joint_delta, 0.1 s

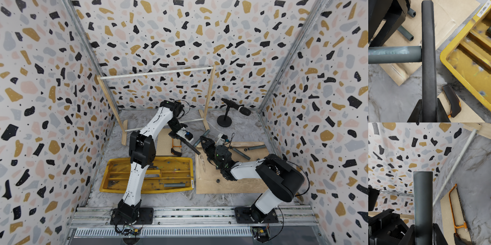R joints 40 95 30 57 13 78, 359 -55 165, 89 44 -14, 0 -29 -96, 18. L joints -26 133 128 -91 31 115, 350 47 156, -28 -45 -85, -69 71 -14, 14. Camera -125 66 894, 64 -2 -77, -1 -100 1

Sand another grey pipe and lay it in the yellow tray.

R502501498504503499482 L546505504523512498486
